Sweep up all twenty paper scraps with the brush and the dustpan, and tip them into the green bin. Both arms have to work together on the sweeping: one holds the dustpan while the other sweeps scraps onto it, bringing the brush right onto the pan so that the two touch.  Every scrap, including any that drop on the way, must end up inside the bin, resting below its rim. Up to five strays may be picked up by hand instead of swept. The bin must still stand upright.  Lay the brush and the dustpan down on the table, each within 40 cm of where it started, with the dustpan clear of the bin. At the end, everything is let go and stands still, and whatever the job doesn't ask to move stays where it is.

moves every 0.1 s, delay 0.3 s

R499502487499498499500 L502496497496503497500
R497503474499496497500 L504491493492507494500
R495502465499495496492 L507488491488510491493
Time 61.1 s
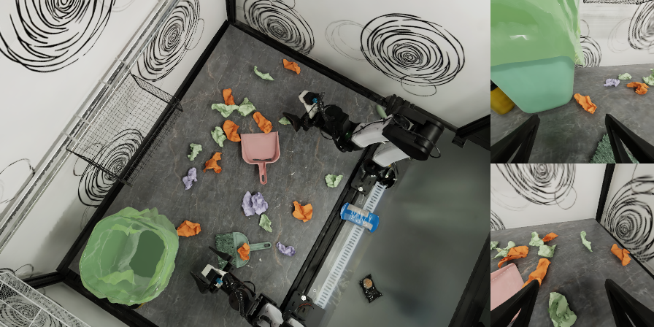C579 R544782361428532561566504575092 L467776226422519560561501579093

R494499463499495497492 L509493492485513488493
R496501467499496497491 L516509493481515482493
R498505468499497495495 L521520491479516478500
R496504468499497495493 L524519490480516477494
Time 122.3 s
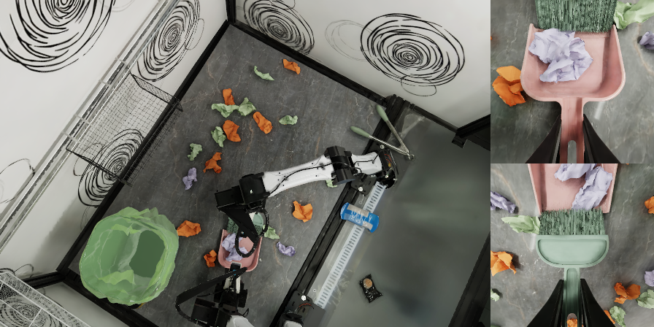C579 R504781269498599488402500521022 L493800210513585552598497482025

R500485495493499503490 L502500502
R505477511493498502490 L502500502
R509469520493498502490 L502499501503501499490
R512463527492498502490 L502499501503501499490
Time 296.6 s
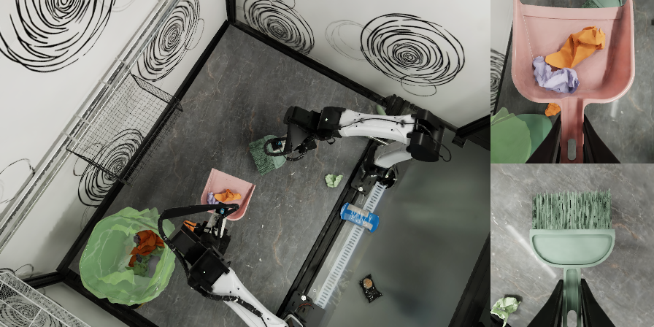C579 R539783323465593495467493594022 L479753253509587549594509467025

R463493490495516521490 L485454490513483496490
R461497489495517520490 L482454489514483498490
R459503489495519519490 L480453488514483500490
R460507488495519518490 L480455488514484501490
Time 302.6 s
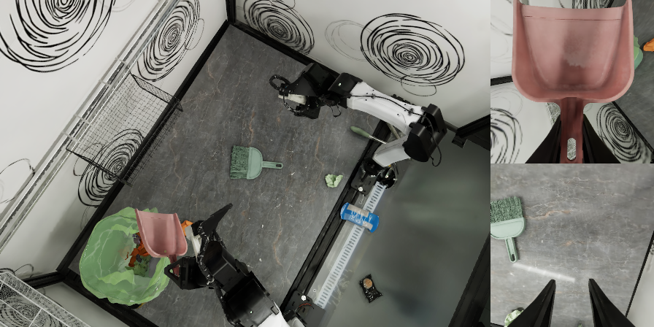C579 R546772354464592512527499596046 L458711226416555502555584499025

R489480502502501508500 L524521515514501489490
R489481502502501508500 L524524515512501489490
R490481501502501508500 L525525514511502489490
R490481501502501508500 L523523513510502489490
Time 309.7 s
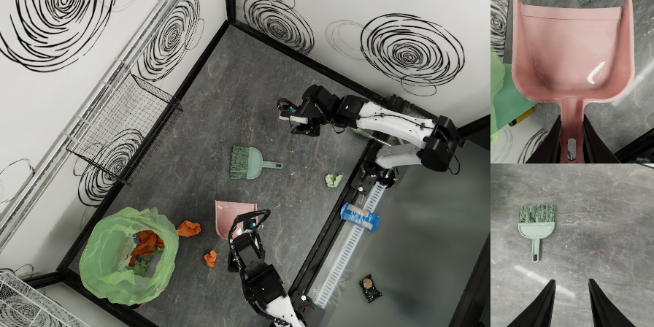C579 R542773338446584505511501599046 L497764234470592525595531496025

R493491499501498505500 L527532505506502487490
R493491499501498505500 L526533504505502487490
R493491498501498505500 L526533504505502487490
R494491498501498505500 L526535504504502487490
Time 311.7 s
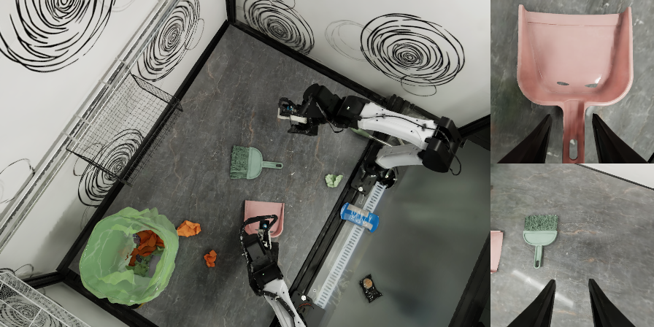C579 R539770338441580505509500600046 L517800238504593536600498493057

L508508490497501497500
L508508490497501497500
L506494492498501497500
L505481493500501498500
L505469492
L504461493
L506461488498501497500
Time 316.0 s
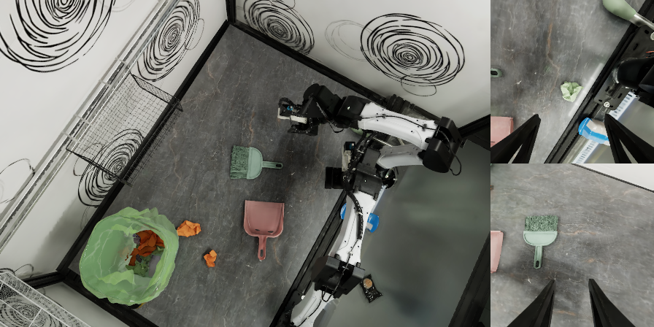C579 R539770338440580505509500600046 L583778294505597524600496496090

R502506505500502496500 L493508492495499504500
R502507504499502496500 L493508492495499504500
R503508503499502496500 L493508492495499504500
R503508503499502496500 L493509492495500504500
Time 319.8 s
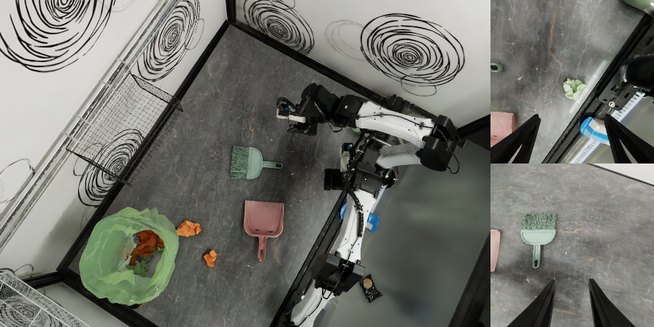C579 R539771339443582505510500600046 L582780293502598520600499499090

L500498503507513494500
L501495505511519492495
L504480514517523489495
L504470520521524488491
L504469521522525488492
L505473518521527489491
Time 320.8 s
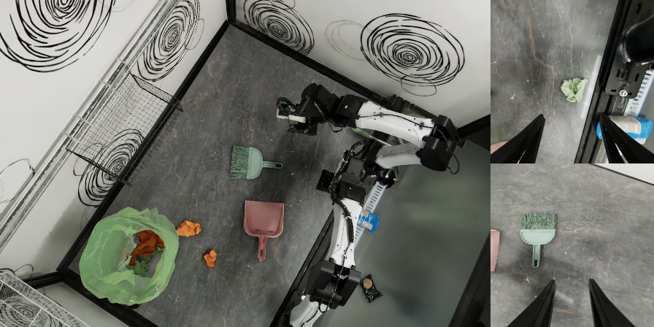C579 R539771339443582506510500600046 L579786290516596525593494465077

L509487515517523490500
L512500515514517492500
L514508517511512493500
L516515518509507494500
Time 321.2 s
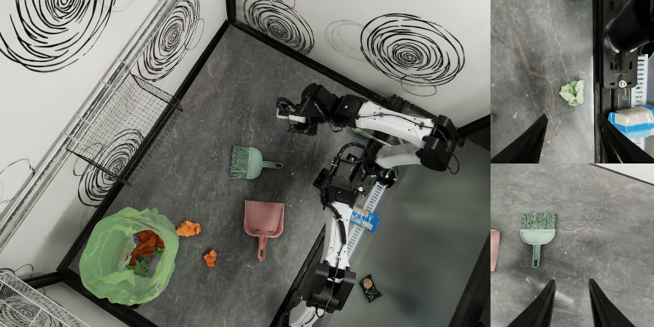C579 R539771339443582506510500600046 L578788291527592528582493444069

L516523517507504495500
L516522516506503495500
L515516517506502495500
L517508520507502495500
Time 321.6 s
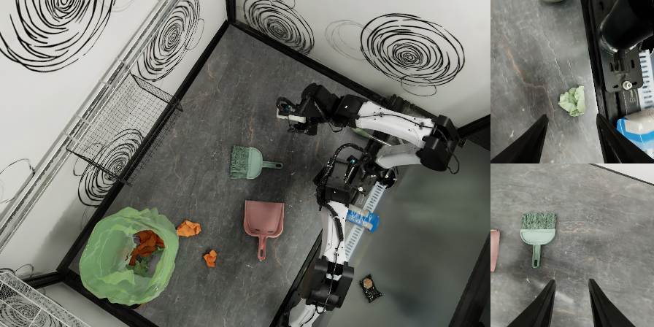C579 R539771339443582506510500600046 L580793293532590531577494436068

L517505522508501495500
L514499520508501495500
L511491519508500496500
L509489516507500496495
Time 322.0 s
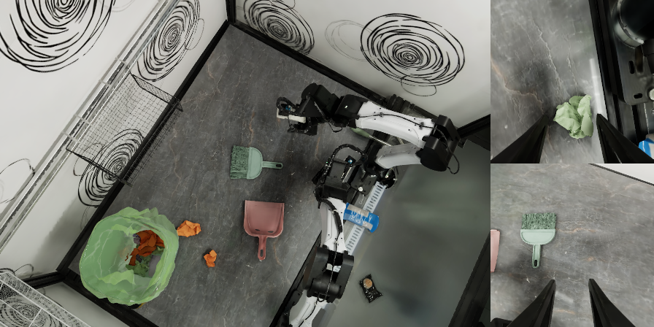C579 R539771339443582506510500600046 L581803295532590530576494435068

L508489514506500496495
L508489513506501496491
L508489513506501496491
L508489512505501496491
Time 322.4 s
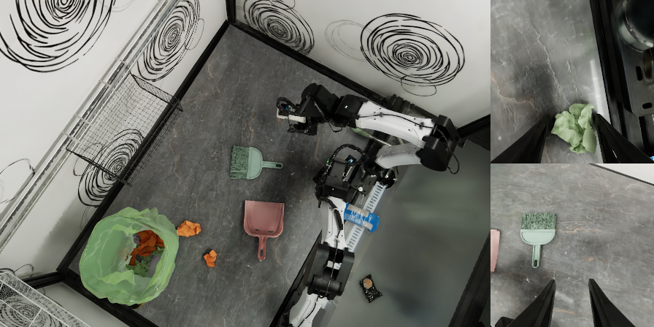C579 R539771339443582506510500600046 L582804297533589532576495435065

L508489512505501496491
L508489512505501496491
L508489512505501497491
L508489512505501497491
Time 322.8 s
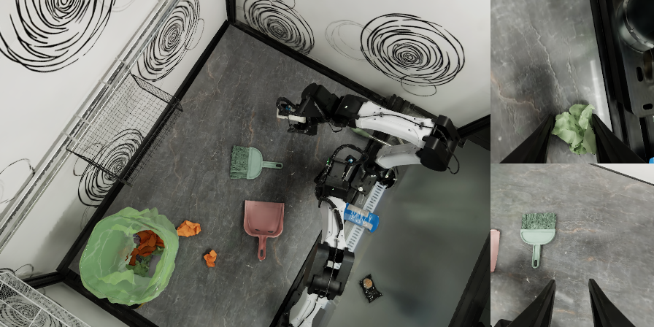C579 R539771339443582506510500600046 L582804297533589532576495435052

L507489510505501497491
L507491508504501497491
L507492507504501497491
L507492507504501497495
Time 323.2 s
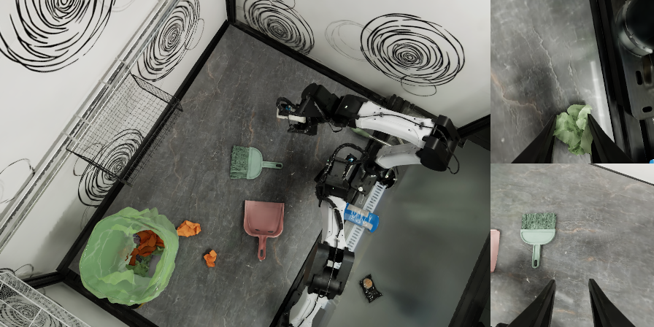C579 R539771339443582506510500600046 L582804298533588533576495435040

L507492507504501497495
L504480505504501497495
L502469503504501497506
L498458500504501498500
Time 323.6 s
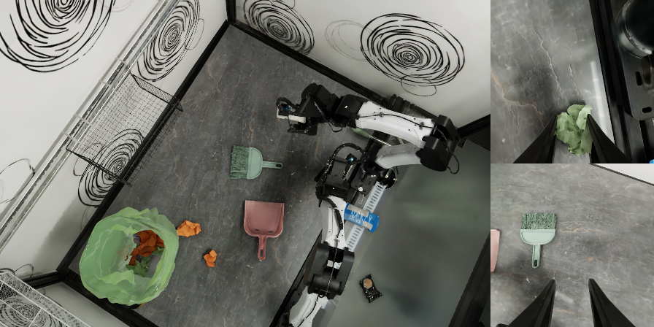C579 R539771339443582506510500600046 L583803298533588533576496435039

L495447498505501498500
L493438497506501498500
L492436496506501498500
L490440494505501498500
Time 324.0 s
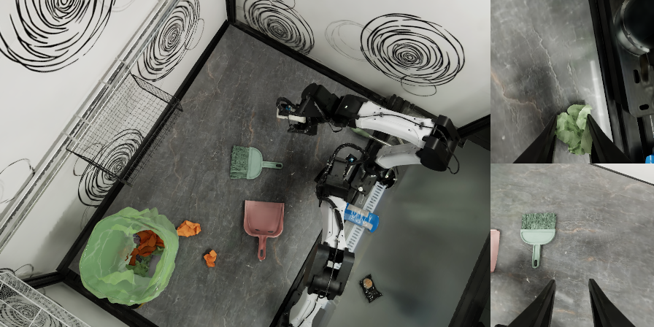C579 R539771339443582506510500600046 L582802297533589532576495435039

L487446491503501499500
L489462492
L493475494500501499500
L497486496500501500500
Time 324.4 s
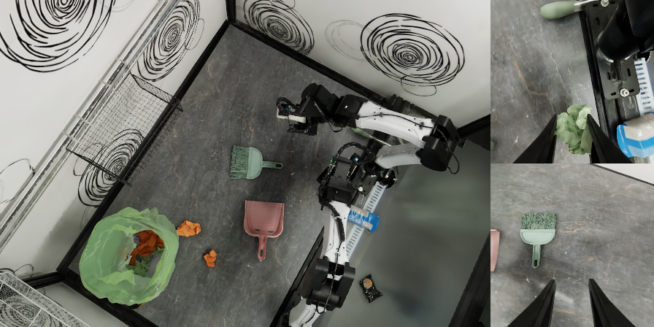C579 R539771339443582506510500600046 L581788295533588535576497435039

L498490497
L499489499
L499489500
L499489500
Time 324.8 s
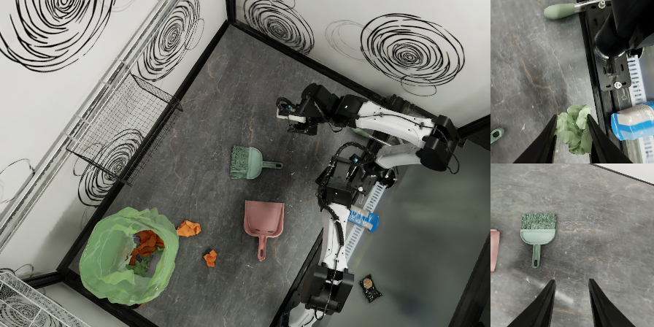C579 R539771339443582506510500600046 L579785293533589533576496435039

L499489500
L499489500
L499489500
L499490500
L499492500
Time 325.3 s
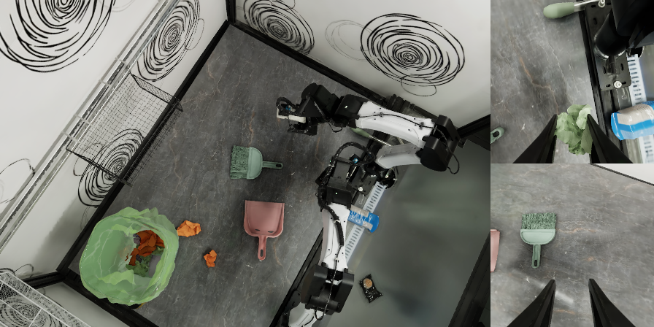C579 R539771339443582506510500600046 L579785293533589533576497435039

L499493500
L499494500
L499495500
L499498500
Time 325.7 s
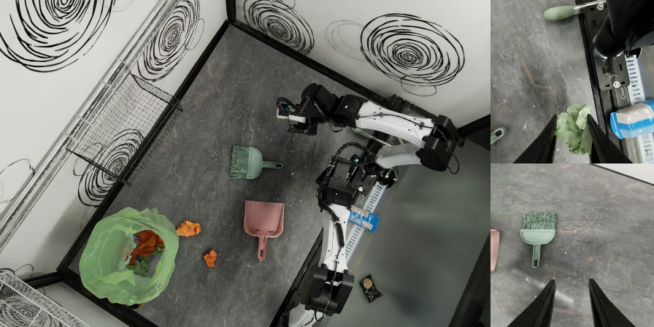C579 R539771339443582506510500600046 L579783293533588534575497434039

hold
hold
hold
L486495496499496501500
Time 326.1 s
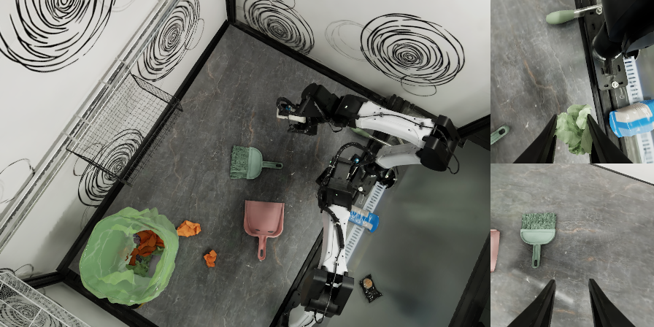C579 R539771339443582506510500600046 L579782293533588535575498434039

L473490492499492503500
L463487488500489504500
L458486485500487506500
L457488484499487506500
L458491484498487506500
L457491484499487506500
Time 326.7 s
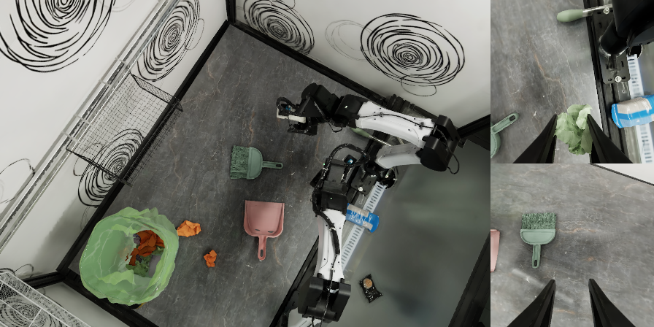C579 R539771339443582506510500600046 L572777291530588537579499439039

L457491484500486506500
L459489485501487506500
L458488486502487506500
L458488486502487505500
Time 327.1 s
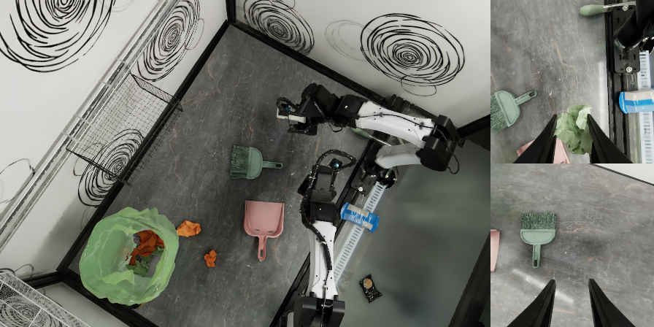C579 R539771339443582506510500600046 L559771287522588542586503448039

L458490486501487505500
L458490486501487505500
L458490486502487506500
L459490486502488506500
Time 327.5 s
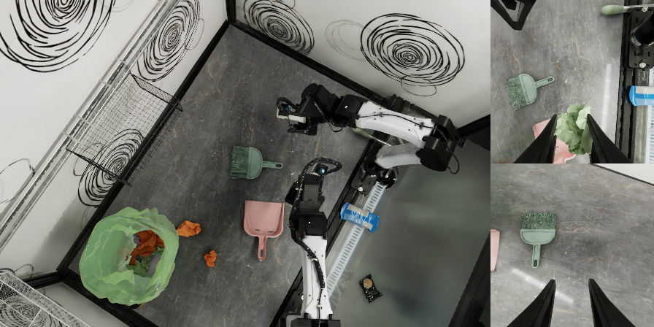C579 R539771339443582506510500600046 L547764282514587548591508459039

L459489486502488506500
L459489487502488506500
L459490486502488506500
L459490485502488506500
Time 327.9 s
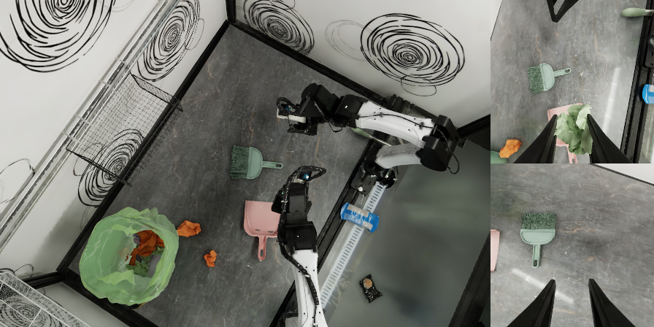C579 R539771339443582506510500600046 L536759278506585552594512469039

L459490485502488506500
L459489486502489505500
L454484485504487506500
L449479485505486507500
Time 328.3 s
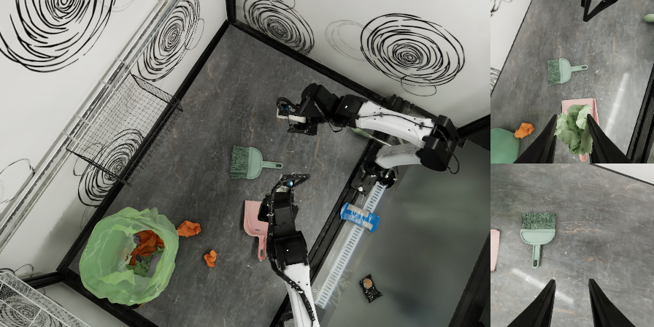C579 R539771339443582506510500600046 L522752273495582558597518483039

L445473484507485507500
L444469484509486507500
L448468488509488507500
L454468491510490507500
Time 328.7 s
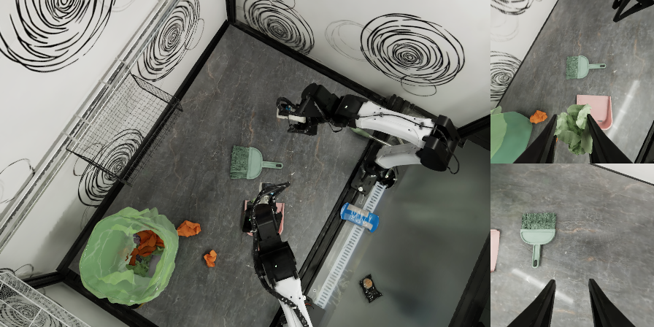C579 R539771339443582506510500600046 L508746267484578560598522498039

L462471496510493506500
L462473497509493506500
L460473497509493507500
L458472497509493507500
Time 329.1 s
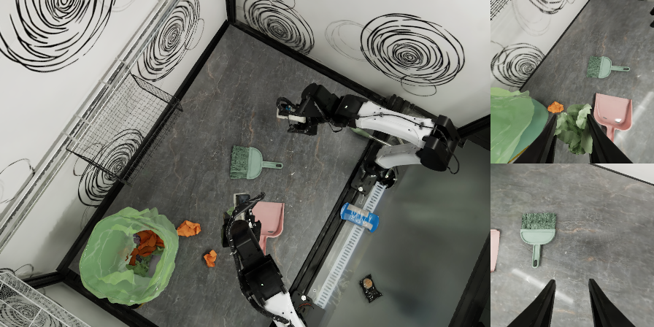C579 R539771339443582506510500600046 L492738260471573562595526514039

L456476497509493507500
L455478497508494506500
L455482499507494506500
L454483499507495506500
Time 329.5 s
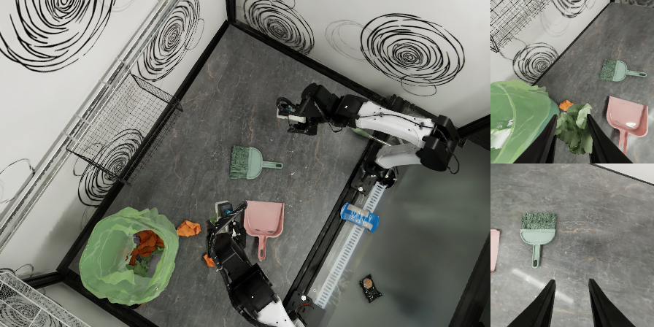C579 R539771339443582506510500600046 L480732255462568562592529524039

L453484498507495506500
L453483497507495507500
L452483497508495507500
L452484496508496507500
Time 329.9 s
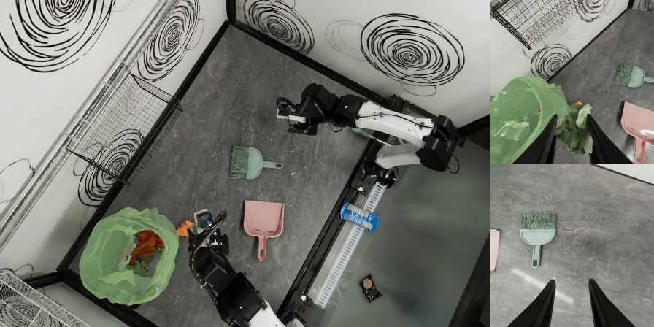C579 R539771339443582506510500600046 L468727250454563562589531534039

L452485496507497507500
L450488495507497507500
L450490495507498507500
L451493494507498506500
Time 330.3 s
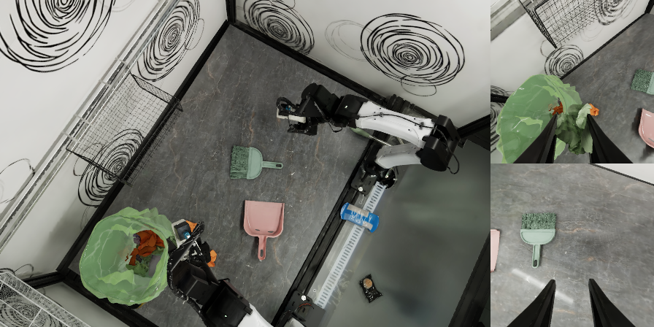C579 R539771339443582506510500600046 L455724244447559561585532542039

L450496494506499506500
L450499495506499506500
L451501495506500506500
L452506495506500505500
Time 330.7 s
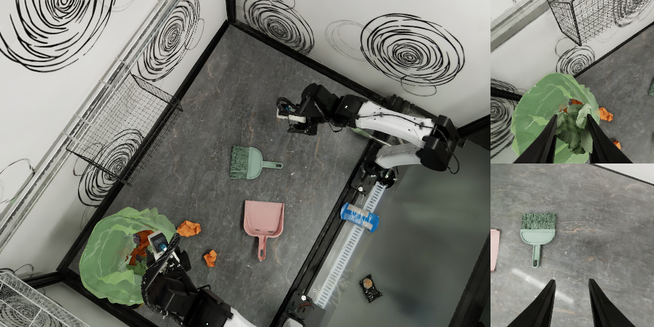C579 R539771339443582506510500600046 L442723238443555561582533548039

L452509494505501505500
L454511495505501505500
L466506500504501505530
L478500505503502505530
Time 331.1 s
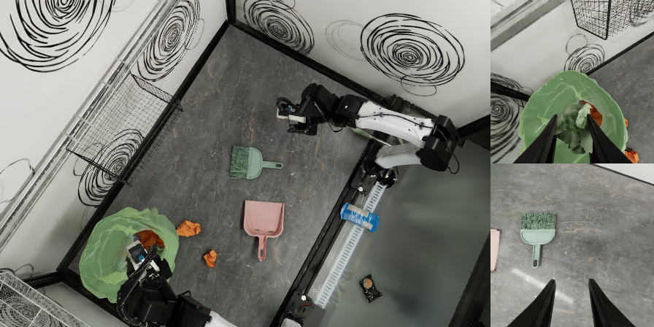C579 R539771339443582506510500600046 L429726233440552561580531551039

L487494509503502505517
L488492509503502505500
L488495508502501504500
L488496507502501504500
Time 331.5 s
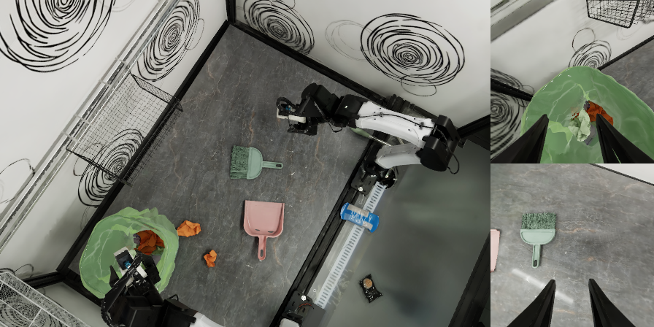C579 R539771339443582506510500600046 L422730230440552561580530552067

L488498507502501504500
L489500507502501503500
L502493507501499501500
L516487507501498499500
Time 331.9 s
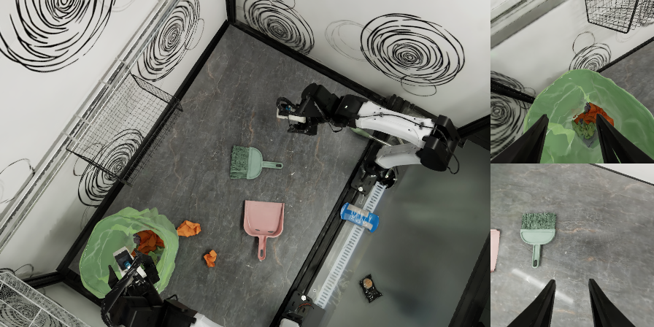C579 R539771339443582506510500600046 L422729230440550562579531552067

L523484506500497498500
L534485506498496498500
L539493506496496496500
L538505505494495494500
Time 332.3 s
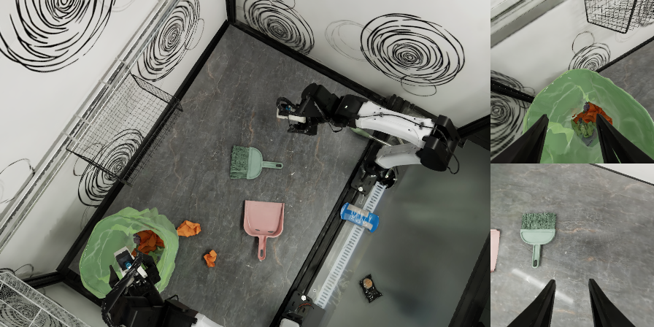C579 R539771339443582506510500600046 L424728230440551562580530552067

L537514504492495493500
L536520504491495493500
L535520503491495493500
L535519503491496494500
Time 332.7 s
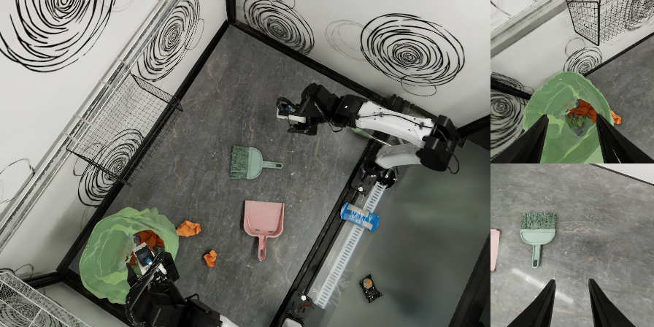C579 R539771339443582506510500600046 L438721233440553560580531552067

L535520502491496494500
L534522502491497494500
L534526501490498494500
L532529501490498493500
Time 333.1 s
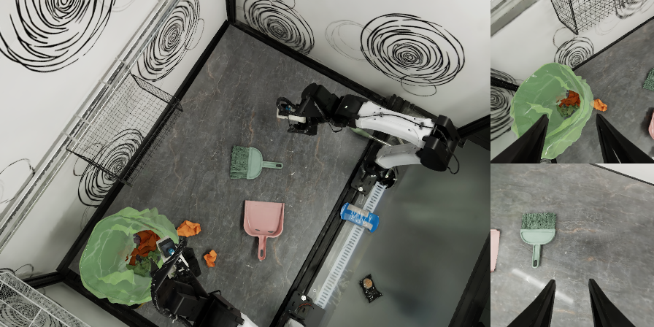C579 R539771339443582506510500600046 L452725235444561556582531549067

L531531501490499493500
L526536501489500492500
L523541501488501490500
L519543501488501490500
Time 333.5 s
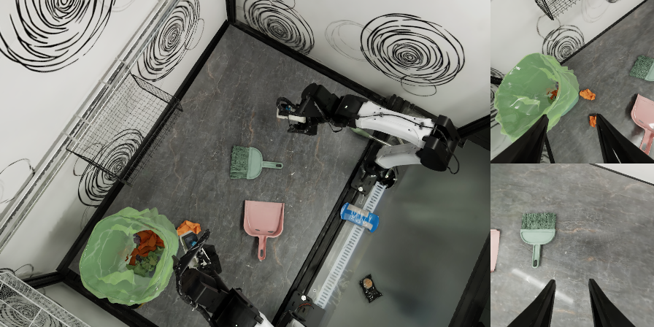C579 R539771339443582506510500600046 L465730236449569551585530544067

L517547503487503489500
L515550504487505488500
L511548504488506488500
L508553503488507487500
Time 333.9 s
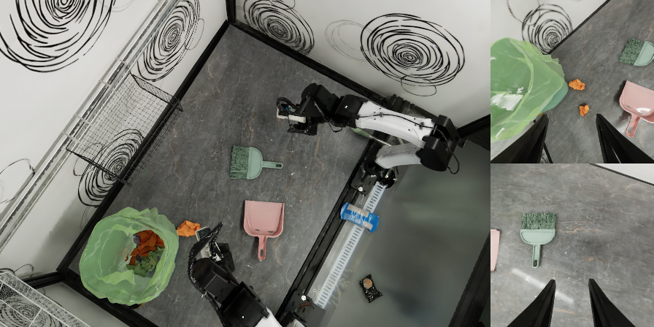C579 R539771339443582506510500600046 L473740236458578546589526537067

L507555502488508485500
L506554501488508485500
L506555502489509484500
L506557500489509484500
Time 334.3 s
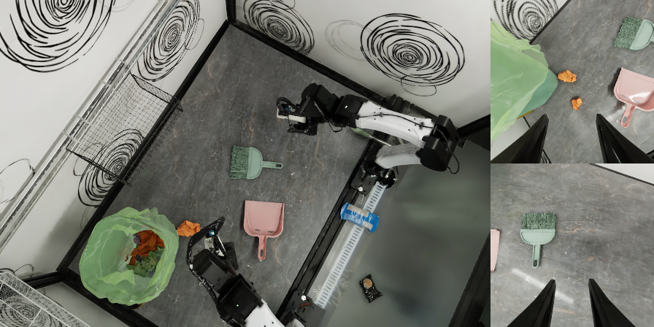C579 R539771339443582506510500600046 L477751236469586540593520530067

L506555500490509485500
L506551500491509486500
L506544500493508488500
L505537500494507490500
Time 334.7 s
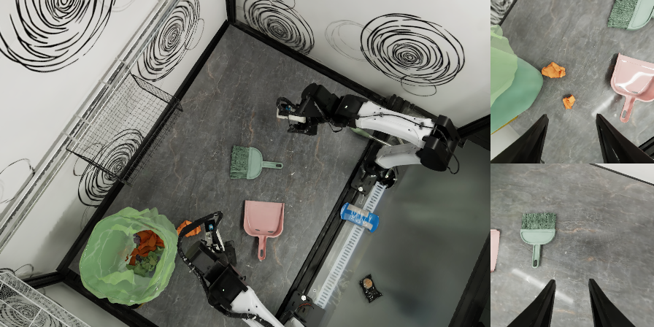C579 R539771339443582506510500600046 L478763237482592534597510522067

L504533500495506491500
L504530501495505492500
L503527500495504493500
L503525500496503494500
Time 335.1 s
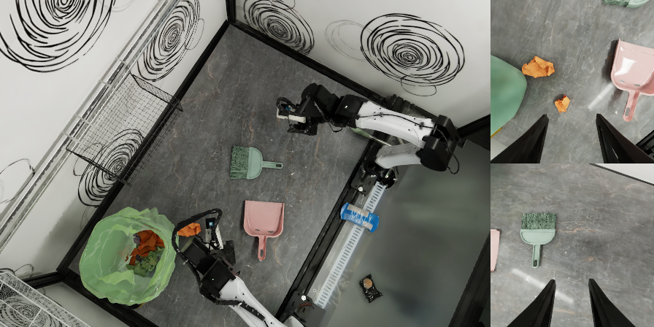C579 R539771339443582506510500600046 L479775236496596528599500513067

L503522500496502494500
L501515502498502497500
L500510503498501499500
L500508503
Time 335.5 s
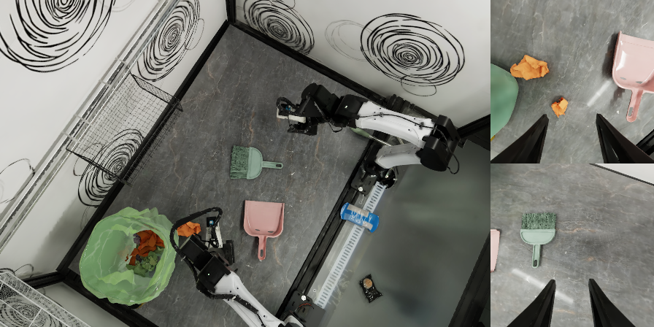C579 R539771339443582506510500600046 L480779237500597526600497509067

L501508502
L501509502
L501509501
L501509501
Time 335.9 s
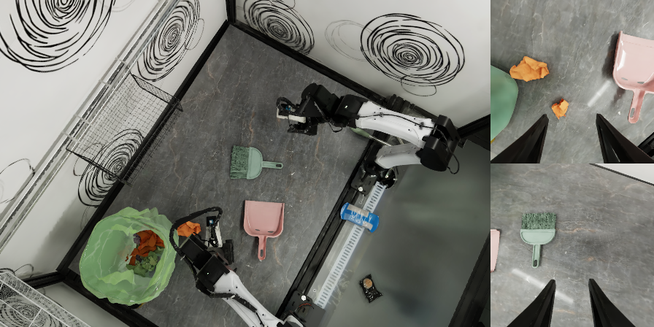C579 R539771339443582506510500600046 L479780237500597526600497509067

L501509501
L501509501
L501509501
L501509500
L501508500
L500505500
L500503500
L501503500
L501503500
